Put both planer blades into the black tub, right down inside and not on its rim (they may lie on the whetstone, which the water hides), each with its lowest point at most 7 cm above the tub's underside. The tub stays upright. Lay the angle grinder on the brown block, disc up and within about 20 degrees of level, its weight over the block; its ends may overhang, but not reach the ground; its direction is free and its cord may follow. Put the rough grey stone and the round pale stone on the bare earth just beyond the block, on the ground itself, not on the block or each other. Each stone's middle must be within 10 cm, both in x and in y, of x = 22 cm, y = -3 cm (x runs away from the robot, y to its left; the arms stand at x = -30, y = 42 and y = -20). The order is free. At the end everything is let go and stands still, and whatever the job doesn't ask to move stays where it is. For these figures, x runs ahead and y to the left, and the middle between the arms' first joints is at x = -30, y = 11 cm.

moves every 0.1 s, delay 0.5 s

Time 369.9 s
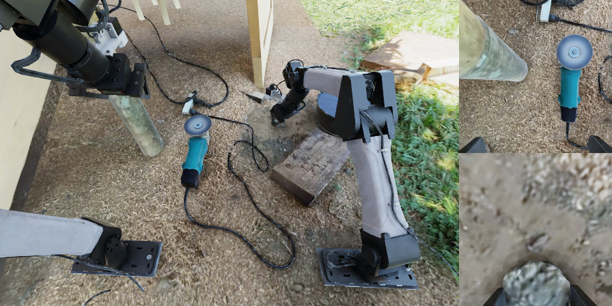C553 R551646402481595523580501559061 L444566343502588547600501494092

R503471491
R504459486
R505446481
R508437478502501500500
R511436475502503500500
R517446469501505500500
R523456466500508500500
R529467463500510500500
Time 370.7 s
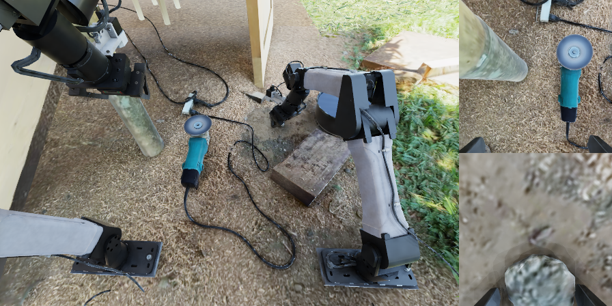C553 R552646401482596522580501559067 L444566343502588547600501494092

R532472464501512500500
R533476466502513500500
R532477472505514501500
R531479476506514501500
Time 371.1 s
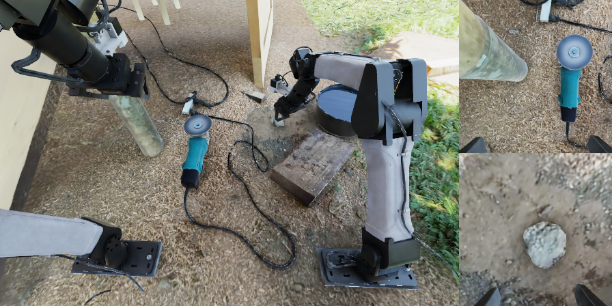C553 R554631394482595524582501558067 L444566343502588547600501494092

R531480476506514501500
R531481477507514500496
R531482475507514500500
R531482475507514500500
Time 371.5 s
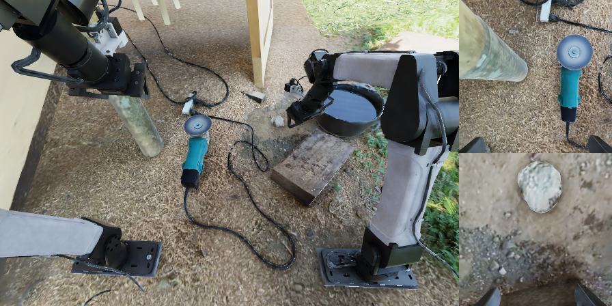C553 R562628381485597520587503550067 L444566343502588547600501494092

R532483475506514500500
R532484475506514500500
R532485474506513499500
R531486472506513499500
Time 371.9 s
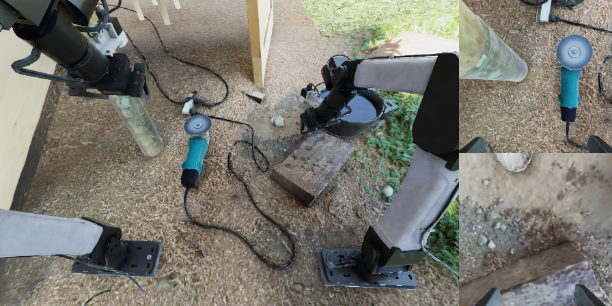C553 R573627370488597522593503536065 L444566343502588547600501494092

R531486472505513499500
R531487472505513499500
R531488472505513499500
R530490470504513499495
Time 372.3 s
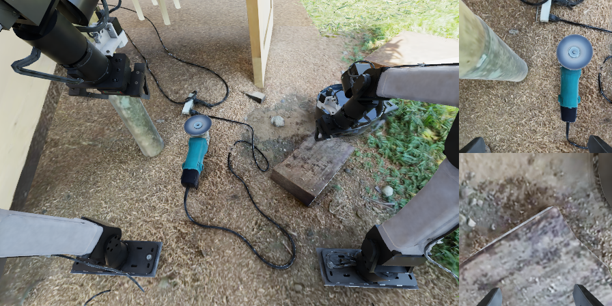C553 R583626360492597524598503522064 L444566343502588547600501494092

R530490470504513499495
R530490470504512499500
R530491469504512499500
R528493468503510499500
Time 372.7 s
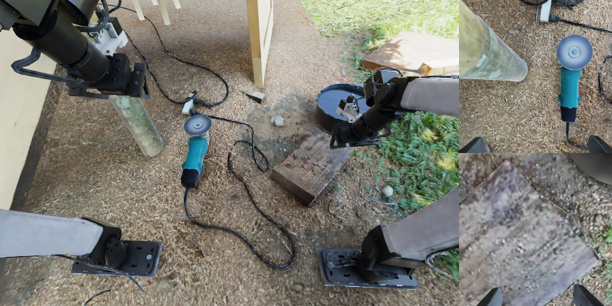C553 R592626350496597526600502508064 L444566343502588547600501494092

R527495468503508499500
R526498467502506499500
R524500467502504499500
R520502470
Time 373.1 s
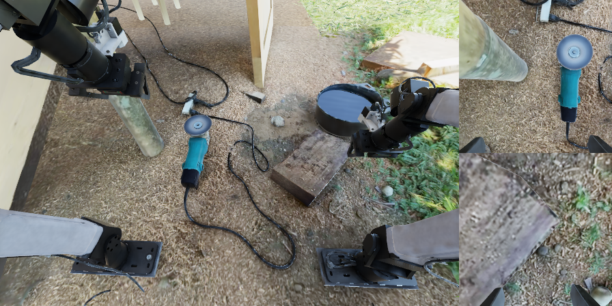C553 R603625341500596527600502492059 L444566343502588547600501494092

R516502476503498500500
R511500482504496500500
R505497491505495500500
R503496495505495499500
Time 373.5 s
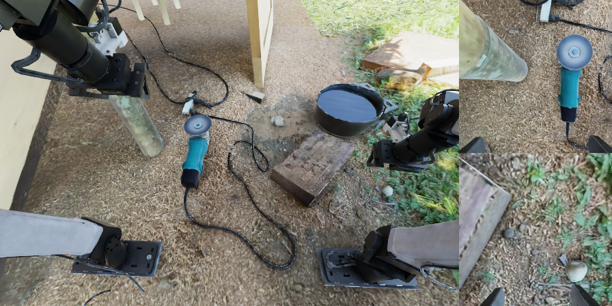C553 R614626330506596527597501477059 L444566343502588547600501494092

R503496496505495499500
R504497495505495499500
R504497495505496499500
R502497496505496499500
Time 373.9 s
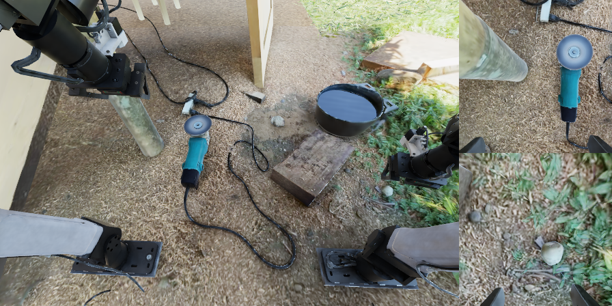C553 R621628321506597524596501472059 L444566343502588547600501494092

R501497497505496499500
R502497498505496500500
R502497498505496499500
R500496500505496499500
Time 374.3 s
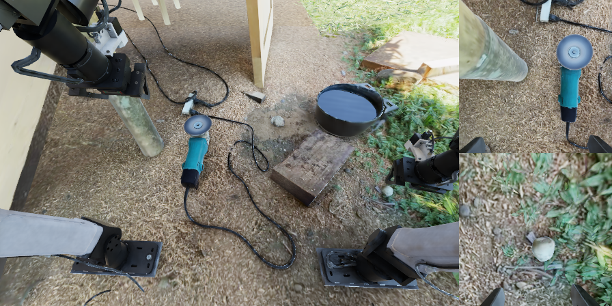C553 R623629319506597525596501472059 L444566343502588547600501494092

R497496502505495500500
R496495503505496500500
R496495503505496500500
R497495503504497500500
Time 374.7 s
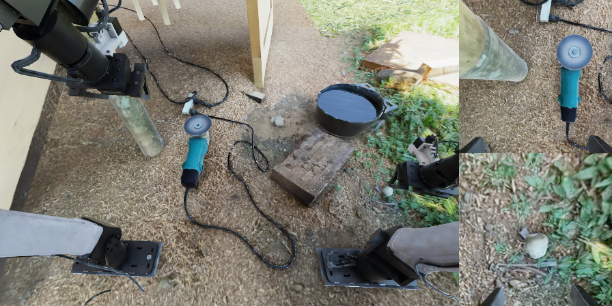C553 R625630316507597525596501472059 L444566343502588547600501494092

R496495502504497500500
R497495502504497500500
R498496501503498499500
R499497501
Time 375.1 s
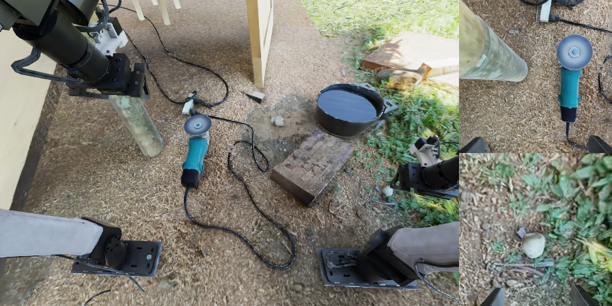C553 R625631316507596525596501473059 L444566343502588547600501494092

hold
hold
hold
R507510509502500497495
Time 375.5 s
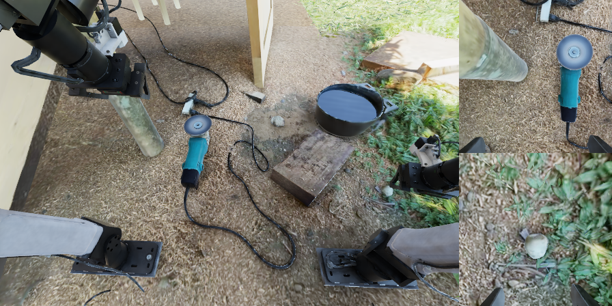C553 R625630316506596528597501475059 L444566343502588547600501494092

R515520518505500495495
R515521518504500495500
R511528515502500498500
R506530514501500499500
R502532511499500501500
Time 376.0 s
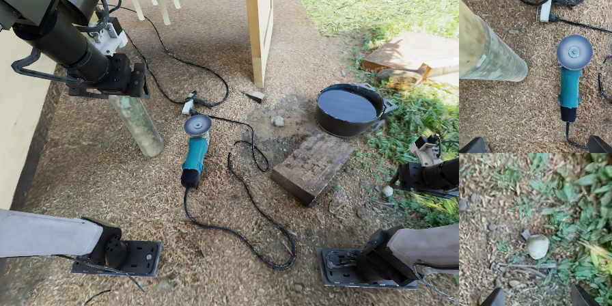C553 R625629316506595530597501476059 L444566343502588547600501494092

R499530510
R500523507499501501500
R498521504498502502500
R498515502498502502500
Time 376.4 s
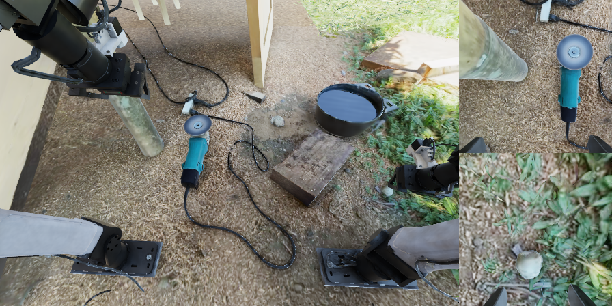C553 R628636320509594532597499476055 L444566343502588547600501494092

R497511501498502502500
R498507501498502501494
R498507500498502502494
R497507499498502502488
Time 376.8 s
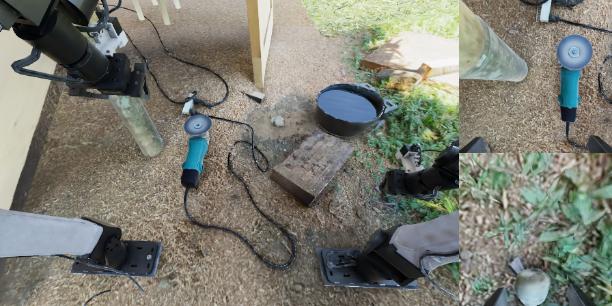C553 R627644321507595531598500478055 L444566343502588547600501494092

R497507499498503502488
R498506499498502502488
R498504499498502501488
R498504498498501501488
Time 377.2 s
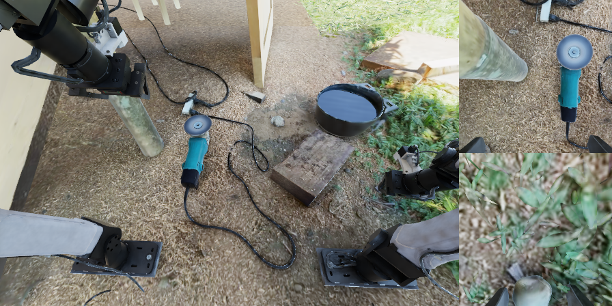C553 R627646322507595531598500478052 L444566343502588547600501494092

R497504498498500501488
R497504498498500501494
R497504498498500501494
R496491498498499501494
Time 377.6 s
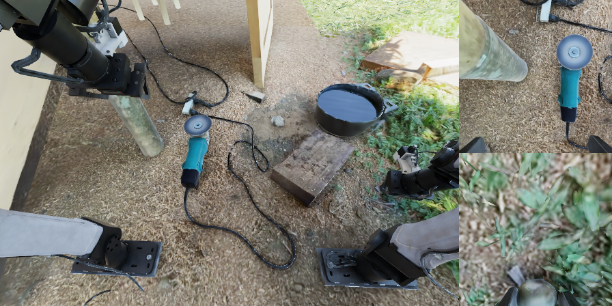C553 R627646322507595531597501477035 L444566343502588547600501494092

R496479499498499501504
R492466503
R491453509
R491446515
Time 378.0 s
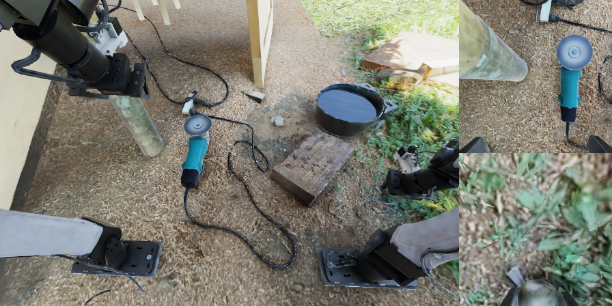C553 R628646322507595531597500476033 L444566343502588547600501494092

R489447515
R493463506
R498476499498503499500
R503485494498504499500
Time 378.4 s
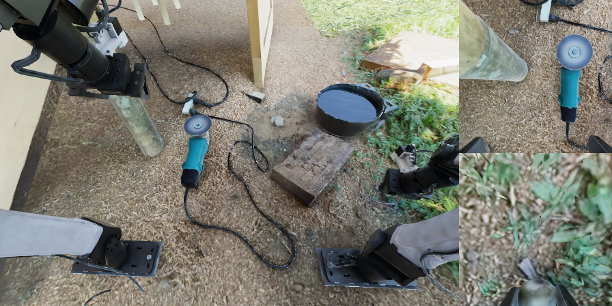C553 R624644322504596528597503477033 L444566343502588547600501494092

R505486496500503498500
R507485499501502497500
R508484501502501496500
R507485502502501496500
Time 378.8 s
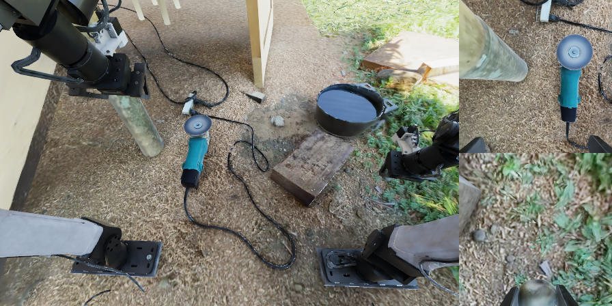C553 R621632329504595531598502480033 L444566343502588547600501494092

R505490501502500497500
R503496500
hold
hold
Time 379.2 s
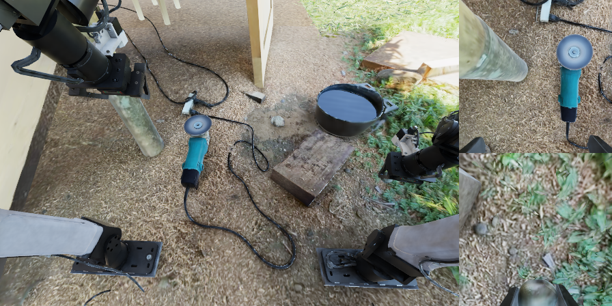C553 R620632327503596528597504477033 L444566343502588547600501494092

hold
hold
hold
hold
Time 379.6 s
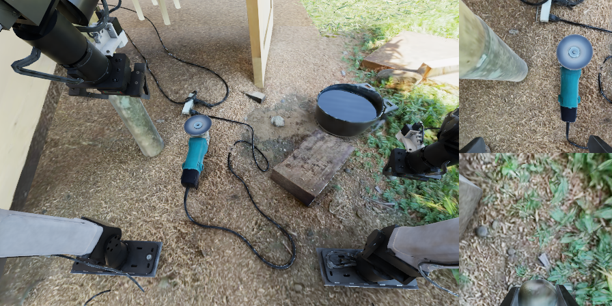C553 R621629327505595530597502477033 L444566343502588547600501494092

hold
R491494508
R481489516
R471485522
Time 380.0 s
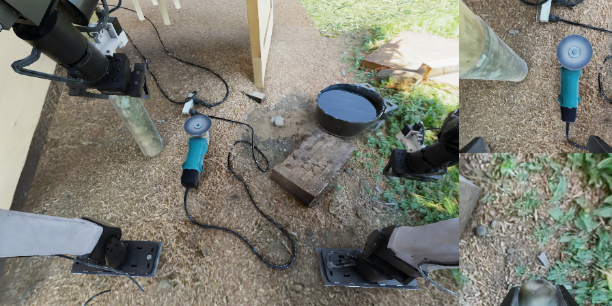C553 R621629327505595529597502476033 L444566343502588547600501494092

R465484524
R464486523499503501500
R465489522499505501500
R465494522499505501500
R465501522497505501500
R465506522496504501500
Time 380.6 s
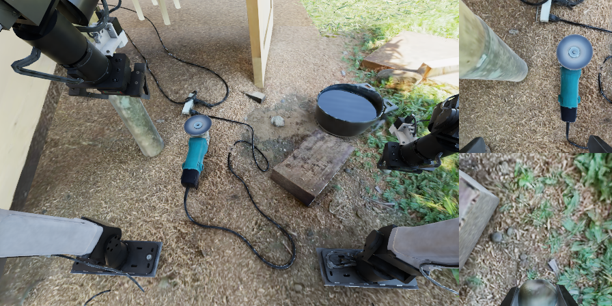C553 R616626332505595530598501481033 L444566343502588547600501494092

R466507523497503501500
R466506523498503501500
R467506525498503501500
R466506526498503500500
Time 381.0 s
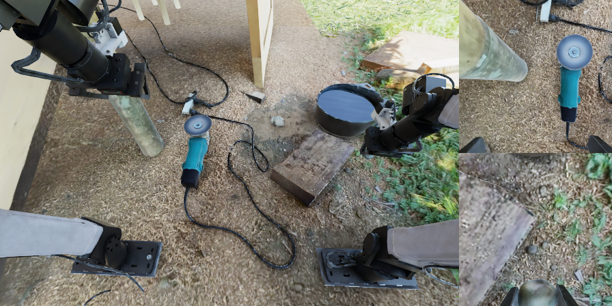C553 R604620341505594532599501484033 L444566343502588547600501494092

R466506526498503500500
R465507524498503500500
R466507524498502500500
R466508524498502499500
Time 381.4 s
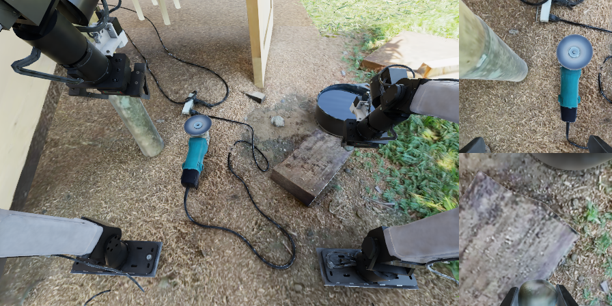C553 R592621350503595531599501486033 L444566343502588547600501494092

R466508523497502499500
R465509523497502499500
R465509522497502499500
R465512521497502499500
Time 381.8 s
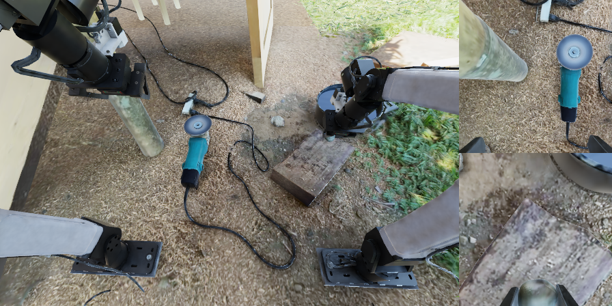C553 R581620359502595531599502488033 L444566343502588547600501494092

R466515521497501499500
R467522520496501498500
R469528519496501498500
R472536515496502498500
